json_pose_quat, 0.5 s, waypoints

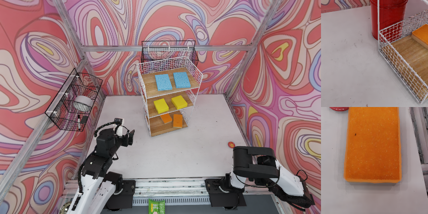R 58 -472 93, 67 -10 -74, -10 -99 4, 91. L 236 246 248, 87 -20 -44, -23 -97 0, 90. Camera -132 57 884, 64 -1 -77, -1 -100 0
{"right": {"position": [0.058, -0.472, 0.093], "rotation": [0.038, 0.931, -0.040, 0.361], "gripper": 0.091}, "left": {"position": [0.236, 0.246, 0.248], "rotation": [0.059, 0.843, -0.100, 0.525], "gripper": 0.090}}

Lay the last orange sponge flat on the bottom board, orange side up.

{"right": {"position": [0.063, -0.466, 0.092], "rotation": [0.025, 0.925, -0.046, 0.376]}, "left": {"position": [0.237, 0.244, 0.252], "rotation": [0.064, 0.838, -0.105, 0.532], "gripper": 0.091}}
